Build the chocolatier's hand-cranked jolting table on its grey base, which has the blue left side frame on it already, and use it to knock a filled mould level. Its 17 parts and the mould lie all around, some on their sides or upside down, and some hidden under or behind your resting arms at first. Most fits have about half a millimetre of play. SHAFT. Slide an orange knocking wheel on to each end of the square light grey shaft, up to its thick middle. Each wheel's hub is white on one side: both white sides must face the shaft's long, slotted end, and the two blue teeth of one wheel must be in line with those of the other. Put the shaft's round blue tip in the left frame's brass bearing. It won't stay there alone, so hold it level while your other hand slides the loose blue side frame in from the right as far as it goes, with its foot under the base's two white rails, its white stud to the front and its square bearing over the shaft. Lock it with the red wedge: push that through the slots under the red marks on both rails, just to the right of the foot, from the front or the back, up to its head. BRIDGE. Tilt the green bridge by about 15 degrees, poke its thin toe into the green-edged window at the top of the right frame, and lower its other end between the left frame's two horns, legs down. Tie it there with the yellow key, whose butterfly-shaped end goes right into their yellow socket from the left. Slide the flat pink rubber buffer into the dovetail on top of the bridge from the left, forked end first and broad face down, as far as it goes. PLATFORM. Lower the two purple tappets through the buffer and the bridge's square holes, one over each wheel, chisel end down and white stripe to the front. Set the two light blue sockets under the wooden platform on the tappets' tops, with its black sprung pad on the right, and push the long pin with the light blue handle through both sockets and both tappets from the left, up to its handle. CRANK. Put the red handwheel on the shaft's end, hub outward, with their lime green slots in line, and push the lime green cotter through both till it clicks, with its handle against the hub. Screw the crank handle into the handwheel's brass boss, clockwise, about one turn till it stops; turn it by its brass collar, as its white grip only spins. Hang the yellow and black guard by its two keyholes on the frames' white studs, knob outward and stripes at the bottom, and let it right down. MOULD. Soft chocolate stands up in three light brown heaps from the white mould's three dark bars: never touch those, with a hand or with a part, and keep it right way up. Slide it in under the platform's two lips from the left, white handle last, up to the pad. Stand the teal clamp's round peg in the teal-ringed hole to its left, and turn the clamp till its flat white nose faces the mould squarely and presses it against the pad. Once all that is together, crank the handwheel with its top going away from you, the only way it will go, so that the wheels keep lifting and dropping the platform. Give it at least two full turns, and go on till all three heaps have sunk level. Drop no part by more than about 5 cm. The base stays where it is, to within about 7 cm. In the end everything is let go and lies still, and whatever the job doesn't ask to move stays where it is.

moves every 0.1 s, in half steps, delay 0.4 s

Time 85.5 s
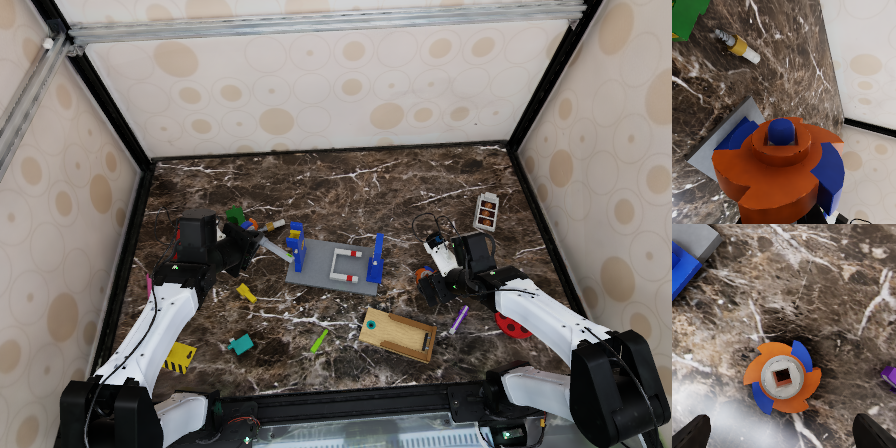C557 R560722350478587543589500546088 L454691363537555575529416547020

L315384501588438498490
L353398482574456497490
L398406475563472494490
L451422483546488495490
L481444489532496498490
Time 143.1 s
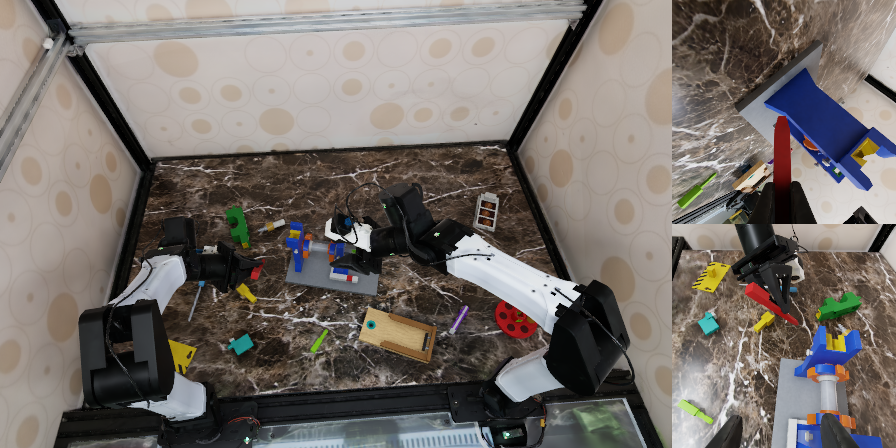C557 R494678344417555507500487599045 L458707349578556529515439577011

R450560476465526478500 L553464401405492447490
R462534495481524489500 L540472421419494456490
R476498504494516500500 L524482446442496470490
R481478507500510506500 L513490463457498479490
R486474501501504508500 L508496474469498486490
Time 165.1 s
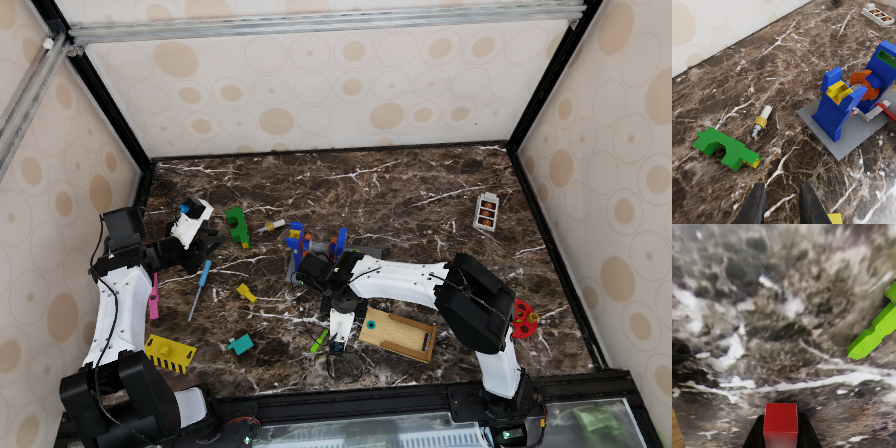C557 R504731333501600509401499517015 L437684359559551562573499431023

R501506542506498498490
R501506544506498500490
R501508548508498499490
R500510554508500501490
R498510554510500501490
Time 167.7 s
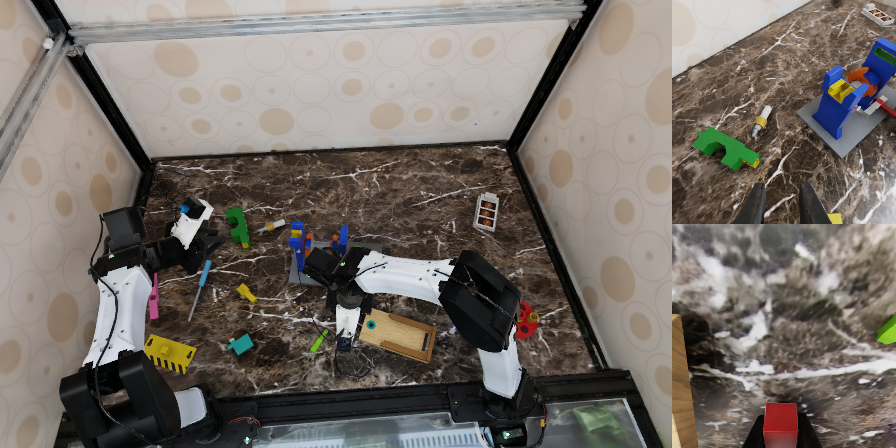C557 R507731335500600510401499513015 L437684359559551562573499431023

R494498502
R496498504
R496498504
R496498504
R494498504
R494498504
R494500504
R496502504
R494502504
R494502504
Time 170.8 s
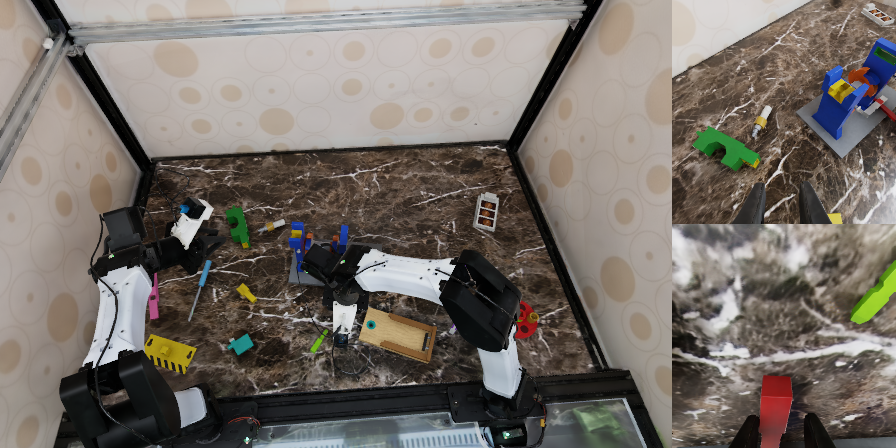C557 R504730338496599513401495511027 L437684359559551562573499431023

R517476491494502494500
R510458495
R504442500
R504434502
R506452498
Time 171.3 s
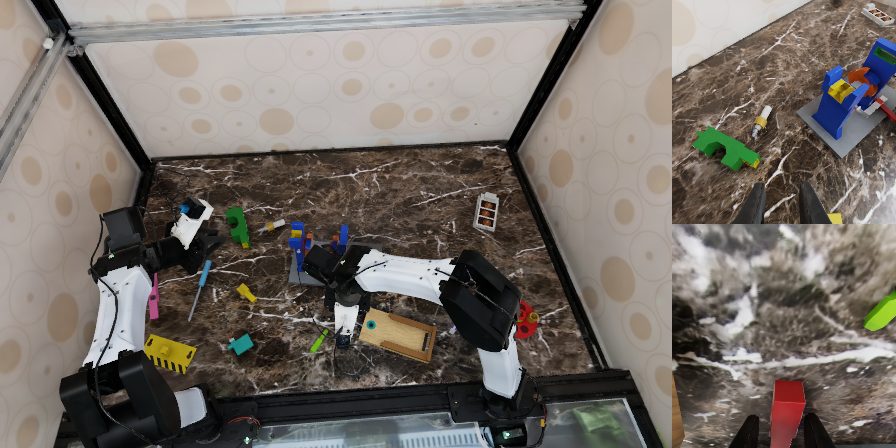C557 R506731336499599510401498511027 L437684359559551562573499431023

R510474495
R510490495
R506494494
R504494496
R502494498
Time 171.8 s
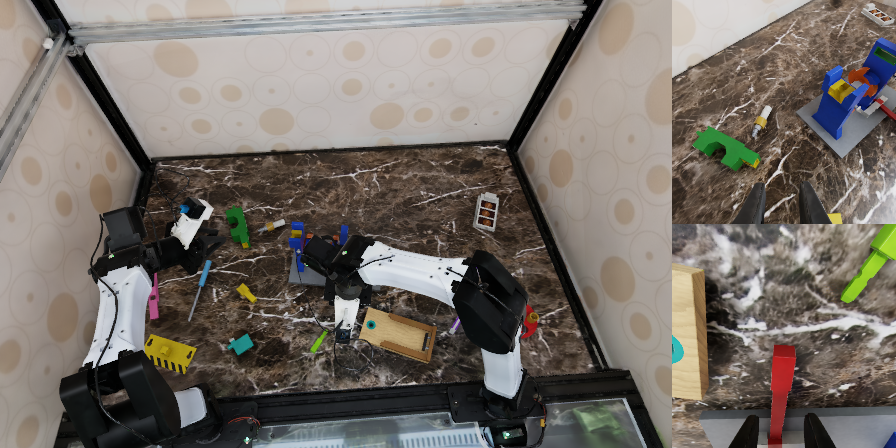C557 R506722337499599511401497512027 L437684359559551562573499431023

R500494500
R498494500
R498496500
hold
hold
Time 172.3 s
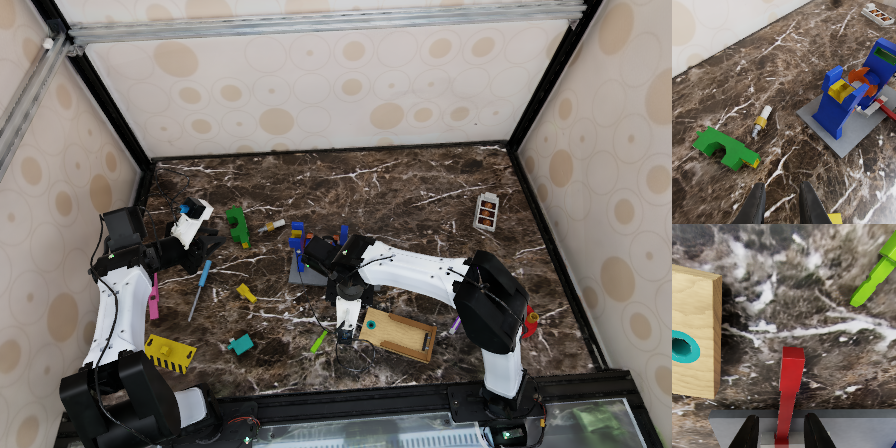C557 R507722336500600510401499512027 L437684359559551562573499431023

R498504506506504500500
R497508514512506499500
R497512520518508497512
R496516524520508497512
R496518524522508498506
R498522522520508495500
R499520516516506495500
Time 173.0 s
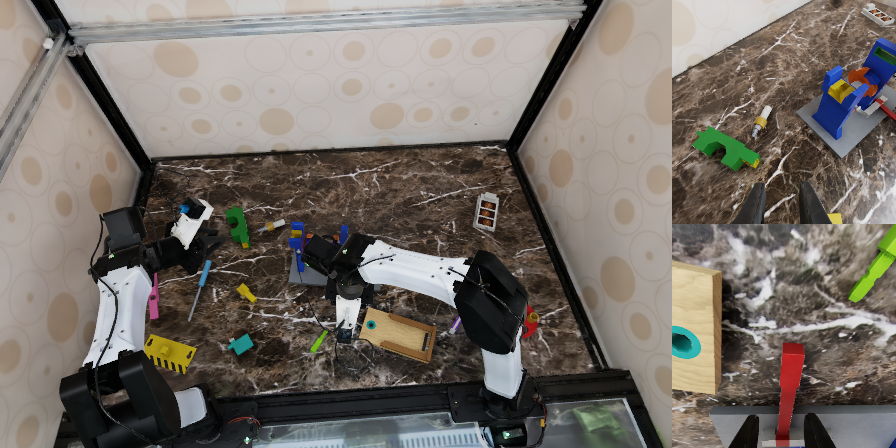C557 R507721338501599512401499514033 L437684359559551562573499431023

R497520514516506497500
R497524512516506495500
R497524508512504495500
R498522504510502497500
R498522502506502496500
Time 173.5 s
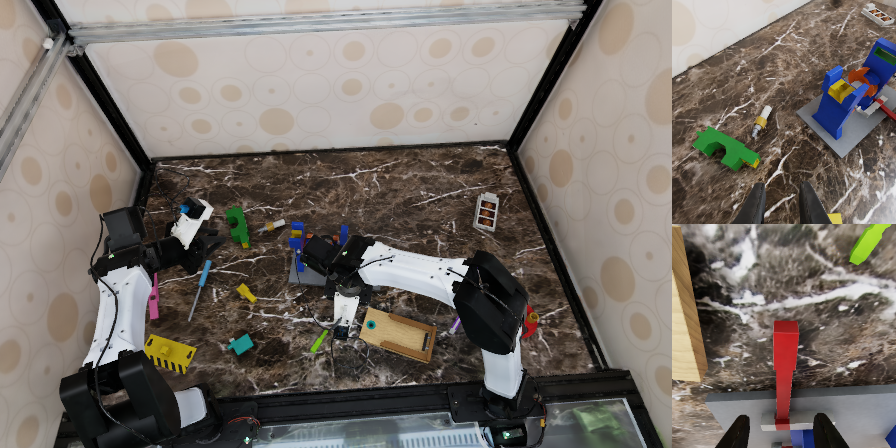C557 R507721342502598521402498518039 L437684359559551562573499431023

R500524500504500496500
R498522498
R498522498
R500520498
R500516500
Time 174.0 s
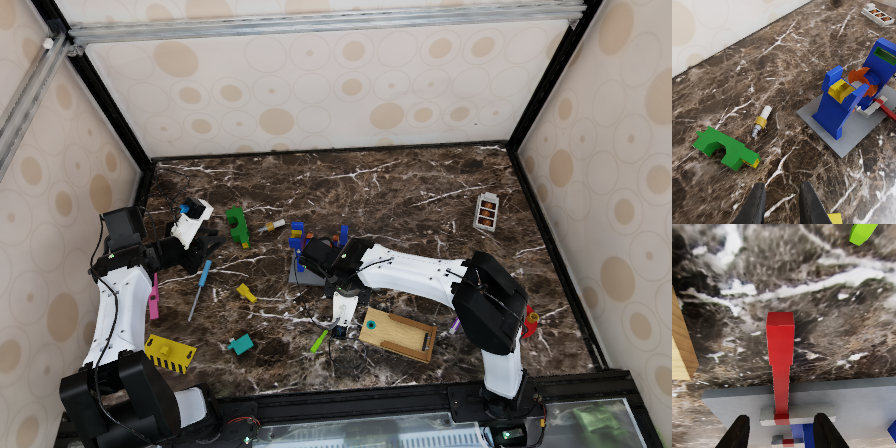C557 R507722343502597526402497520039 L437684359559551562573499431023

R502514500
R502508500
R502504498
hold
hold
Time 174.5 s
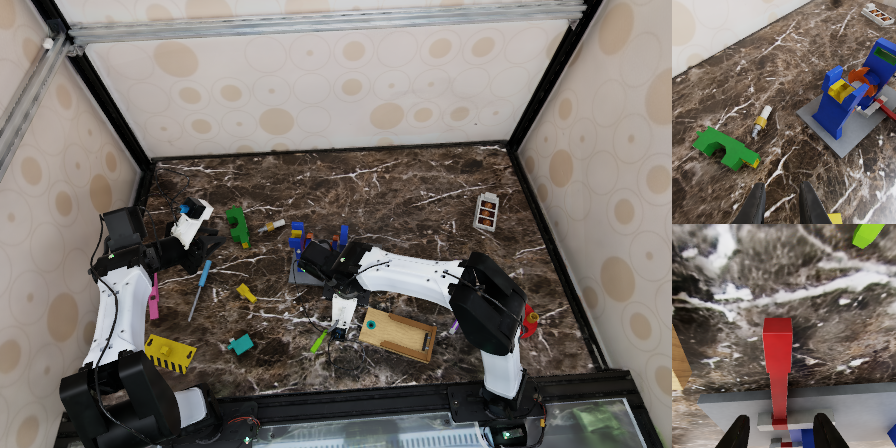C557 R507724343503596527402498520039 L437684359559551562573499431023

hold
R500508500
R500516500
R502528504
R501534508
R499530510
R497524512
R495514510
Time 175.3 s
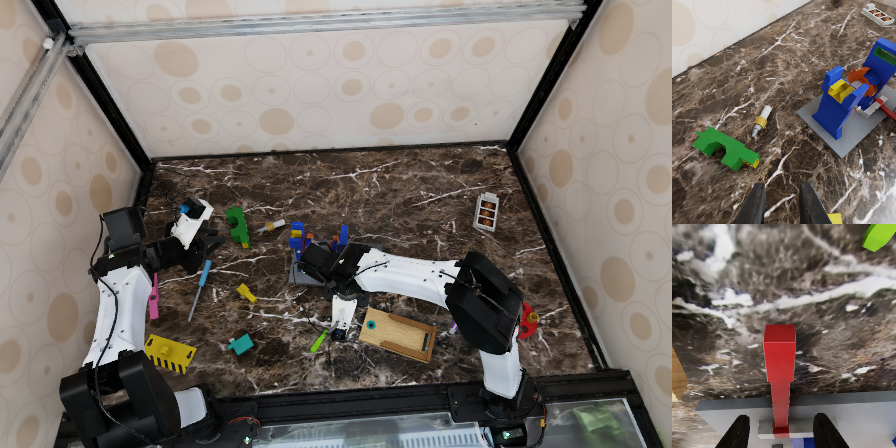C557 R507726343504596527402499520039 L437684359559551562573499431023

R497510510
R499506508
R501504508
R502504506
R504502506
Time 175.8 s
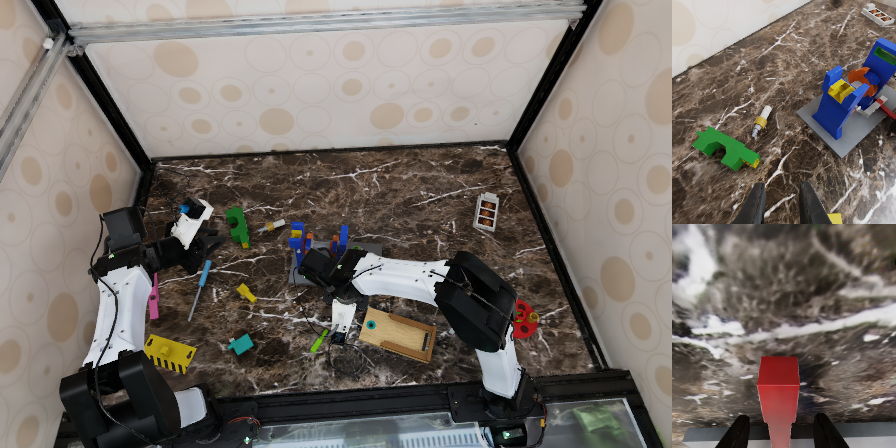C557 R507731343504596527402499520039 L437684359559551562573499431023

R504502506
R504502506
R504502506500500498461
R504502504500500498461
R502500502500500500483
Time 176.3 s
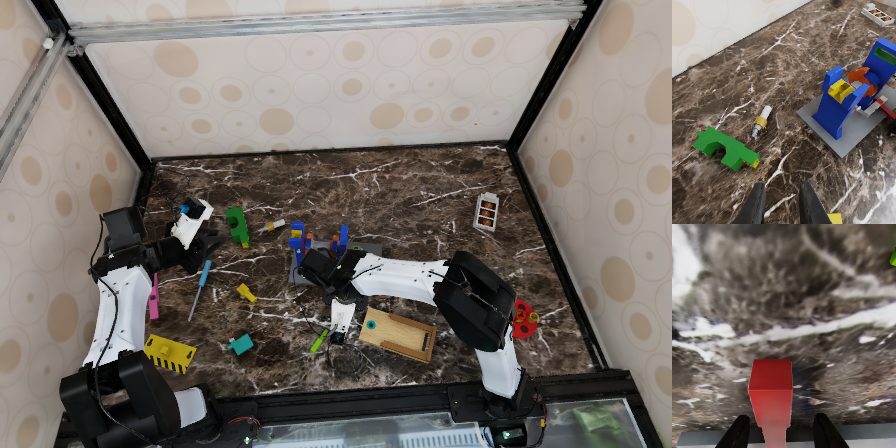C557 R506731343504596527402498520039 L437684359559551562573499431023

R498500502500502502489
R498500502500502502489
R498500502500502502489
R496500498
R496500494
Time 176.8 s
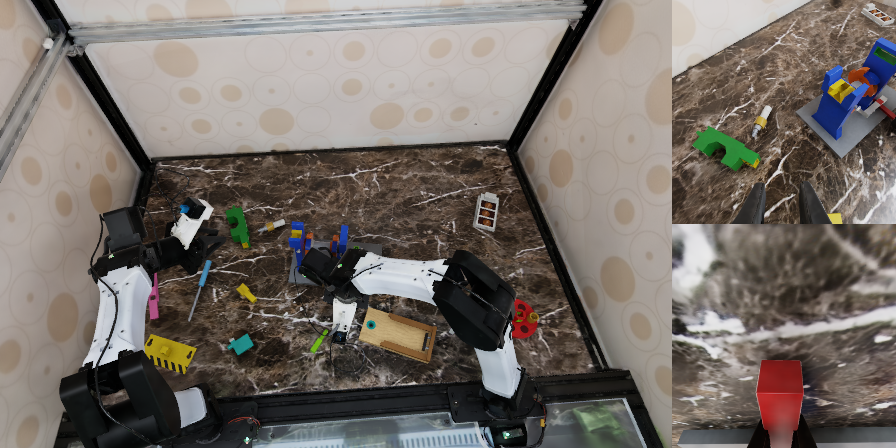C557 R507732344505596527402499519011 L437684359559551562573499431023

R495500486
R493498479
R494498472
R494498466
R493498457
R492498449
R492490449
R492482449494498502490
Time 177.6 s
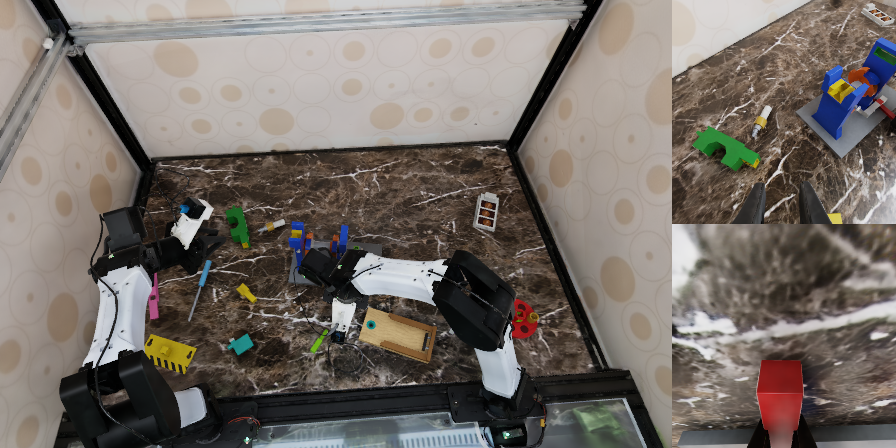C557 R507732344505596529402499521011 L437684359559551562573499431023

R494460447492496501490
R494438445490496501490
R494440447490494501490
R493440451492494501490
R496446478
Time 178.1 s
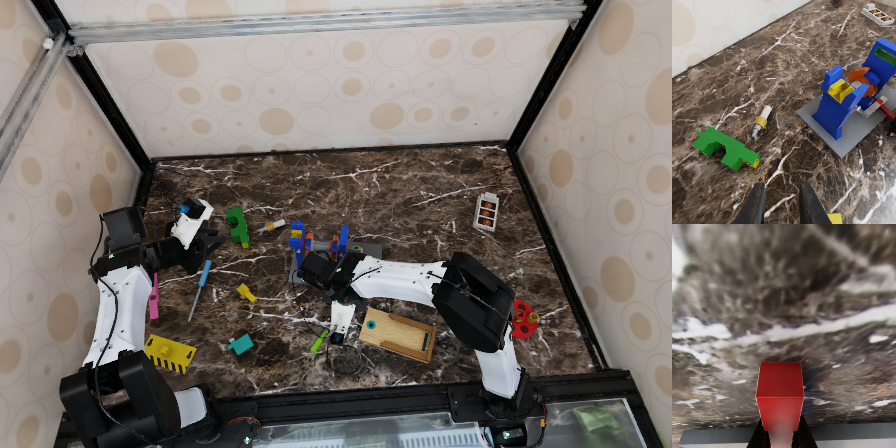C557 R507732344506595531403498523011 L437684359559551562573499431023

R492450493504500506490
R492460493
R494464494
R492468495
R494478498
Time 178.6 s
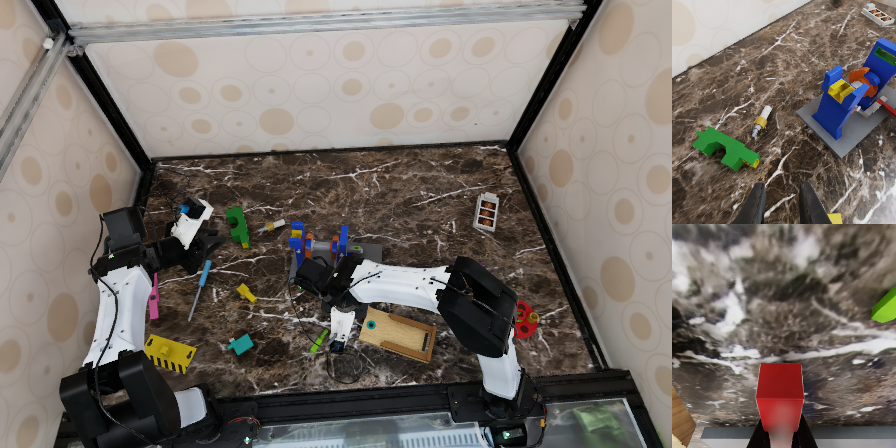C557 R507728337506596526402501521011 L437684359559551562573499431023

R498492498
hold
R502504500
R502504500
hold
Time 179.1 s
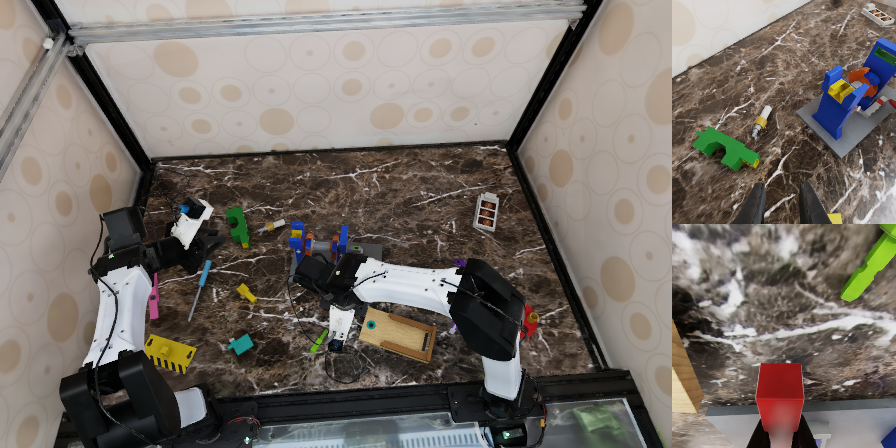C557 R505724337504596527402498520011 L437684359559551562573499431023

hold
hold
hold
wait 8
R498496502499508508490 L516500497489498489500
R498492500501518516490 L532500496475496478500
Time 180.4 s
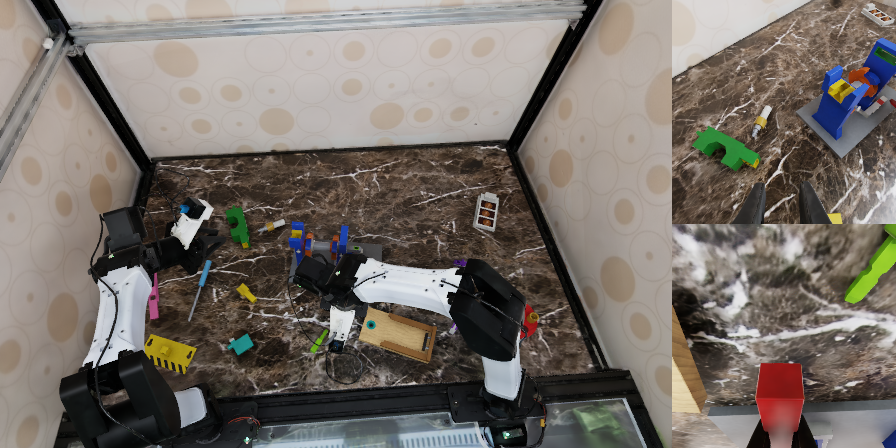C557 R506724337504596527402499520011 L437684359559551562573499431023

R496480500502536534490 L557500492455490461500
R490464501504552550490 L577498489436486447500
R484450503504564564490 L583490486424482441500
R477448506501572572490 L585484482416478440500
R477448506495574578490 L584482476410476442505
R477450506490574580490 L586484472406476445505
R476446506488572583490 L582482468401476451507
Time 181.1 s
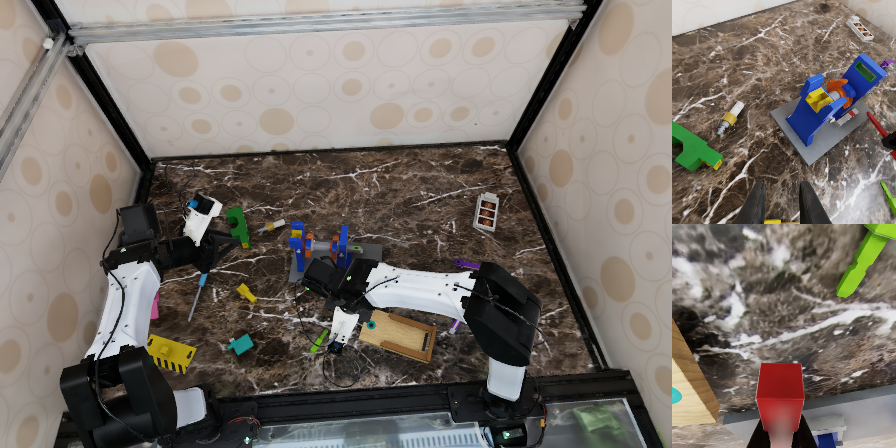C557 R507721335494595530409483538011 L447685357568553551572468438023

R474442506486572585490 L581484466399476455505
R476438504482570589490 L579482461396476463507
R476434504478566591490 L579482457394476467505
R480430505473562592490 L575482455392476472507
R480426503471560594490 L573482453389474478505
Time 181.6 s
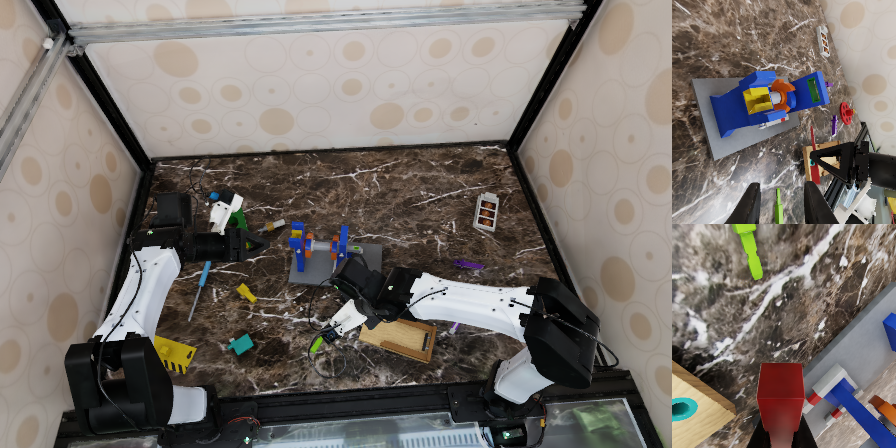C557 R510715334471589536447454571011 L464684352580553530560423478031

R482426501469556596490 L570482449389474484506
R484424497467552598490 L570480447386476490500
R482428501472540586490 L566480444388476496500
R480432505477530573490 L562480444388476500500
R475442510486518553490 L560486442393478507500
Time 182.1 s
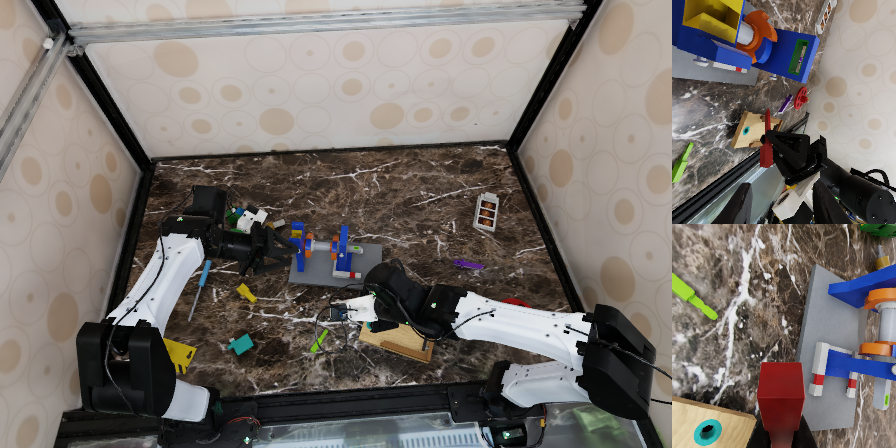C557 R512708331447574541503453588011 L479683344586551506546419536041

R475452510493510538490 L562488442399480509500
R477460510498504526490 L553496458427484507500
R481464509501502520490 L542502473454488505500
R483468509503500518490 L523502490474490502500
R483468509503500516490 L510502497486494501500
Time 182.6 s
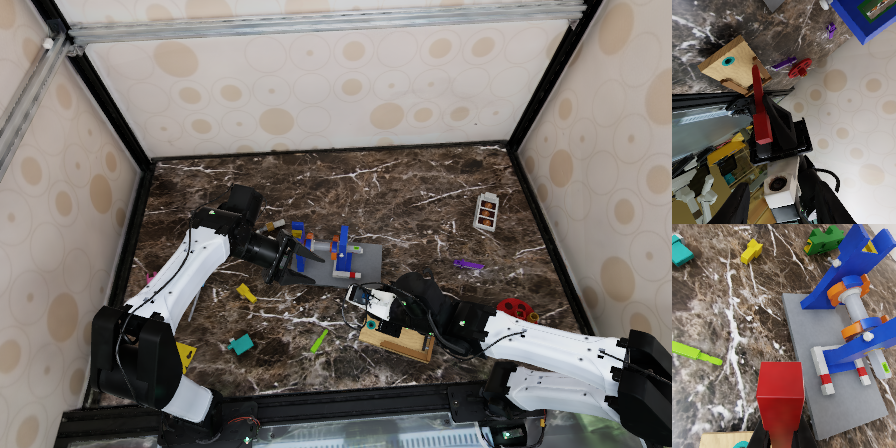C557 R513703330434560544533471590011 L493681334586549484540456580043

R485472509503500514490 L504498498490496501500
R490478505503500510490 L502498496494498502500
R494484504502500506490 L502498496494498500500
R496490504 L500498496
R498496502 L500498496
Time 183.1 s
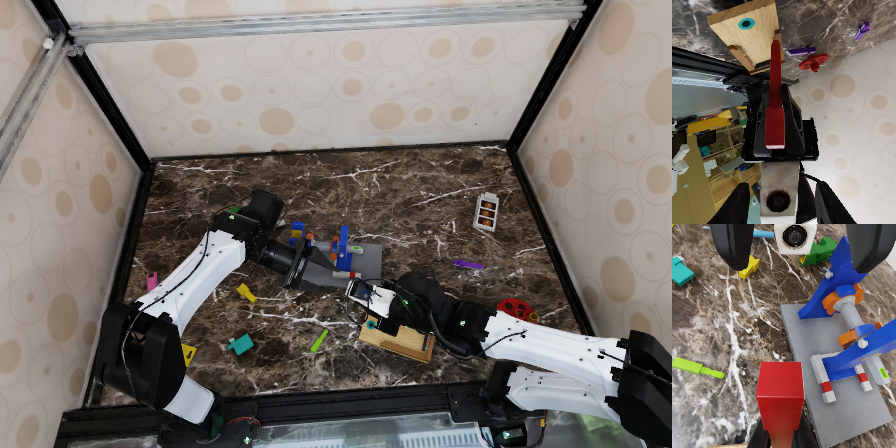C557 R511700330430557544536474590011 L498682331586547479537472589043

L500498494
L500498496
L500498496
hold
hold
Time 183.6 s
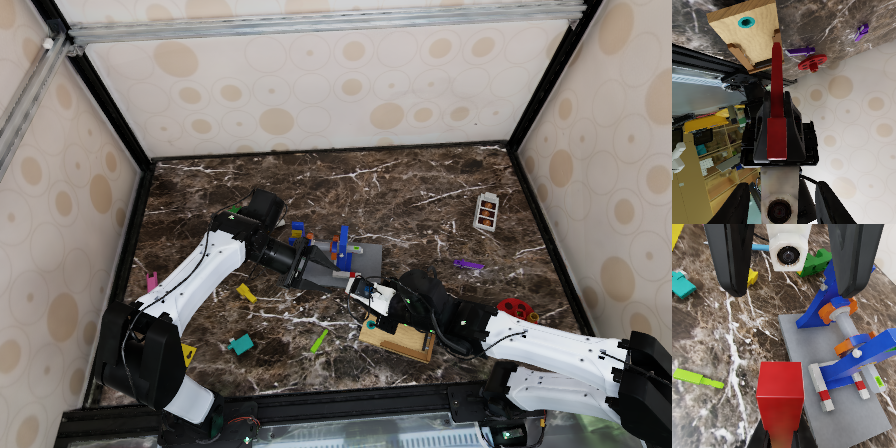C557 R510699331429554544536475590011 L498682331586547479536474590043

L511506493
L521514489
L521512489
R502504500 L520506499
R502504500 L518500507508498501500
R502504500 L518502507508498501500
